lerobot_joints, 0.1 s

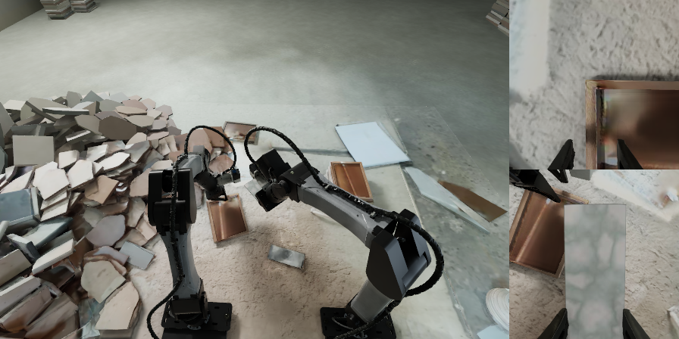R joints 40 97 81 -49 1 0, 316 32 166, 34 26 -90, 64 -77 2, 48. L joints 6 122 86 -51 23 75, 412 203 37, 10 -39 -91, -94 -33 3, 39. Camera -101 43 824, 64 4 -77, 4 -100 -2
{"right_j1.pos": 40.4, "right_j2.pos": 97.2, "right_j3.pos": 81.5, "right_j4.pos": -48.6, "right_j5.pos": 1.1, "right_j6.pos": -0.3, "right_grip.pos": 52, "left_j1.pos": 5.9, "left_j2.pos": 121.5, "left_j3.pos": 86.0, "left_j4.pos": -50.6, "left_j5.pos": 23.5, "left_j6.pos": 75.3, "left_grip.pos": 42}

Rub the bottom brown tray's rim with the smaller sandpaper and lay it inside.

{"right_j1.pos": 40.4, "right_j2.pos": 97.2, "right_j3.pos": 81.5, "right_j4.pos": -48.6, "right_j5.pos": 1.1, "right_j6.pos": -0.3, "right_grip.pos": 3, "left_j1.pos": 6.3, "left_j2.pos": 118.8, "left_j3.pos": 90.8, "left_j4.pos": -57.3, "left_j5.pos": 22.4, "left_j6.pos": 75.8, "left_grip.pos": 42}
